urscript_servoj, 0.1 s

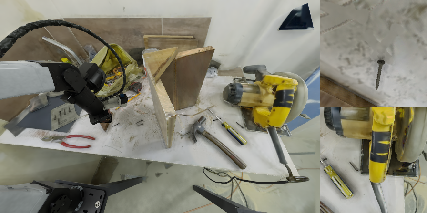R joints -13 78 98 -83 -7 -12, 279 -356 314, 46 1 -89, 0 -100 -1, 93. L joints -6 94 61 -56 1 45, 276 277 65, 0 -2 -100, -78 -62 1, 18. Camera 112 12 457, 53 11 -84, 11 -99 -6
servoj([-0.2324, 1.3580, 1.7100, -1.4566, -0.1165, -0.2028]) # right
rq_move(0) # right
servoj([-0.1131, 1.6488, 1.0596, -0.9808, 0.0139, 0.7838]) # left
rq_move(207) # left

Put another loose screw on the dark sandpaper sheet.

servoj([-0.1437, 1.6477, 1.0721, -1.0007, -0.0026, 0.8811]) # left
